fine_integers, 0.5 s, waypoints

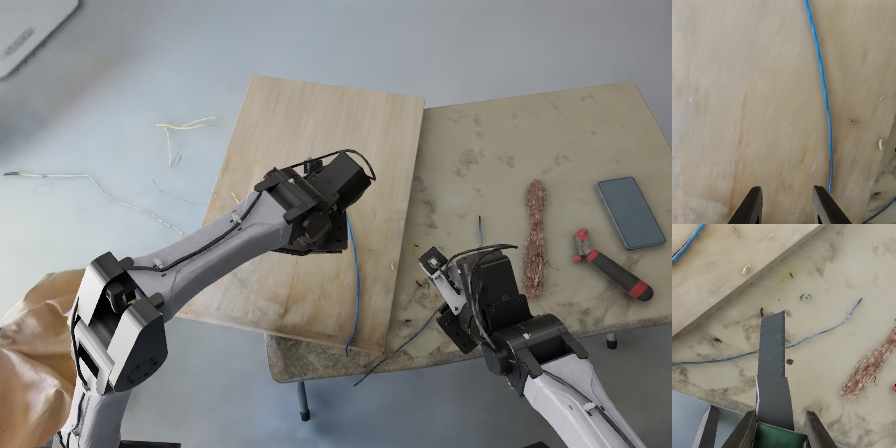R 257 -232 127, 51 4 -86, 60 -73 32, 31. L 362 -1 109, 26 -6 -96, 6 -100 8, 33. Camera -5 -47 904, 45 2 -89, 5 -100 0
25749,-23158,12743,26782,10735,7638,3104,36195,-73,10911,30443,1094,4042,3349

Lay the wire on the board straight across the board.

25783,-23147,12764,26776,10730,7662,0,37863,-4989,6373,30892,1745,3910,2720
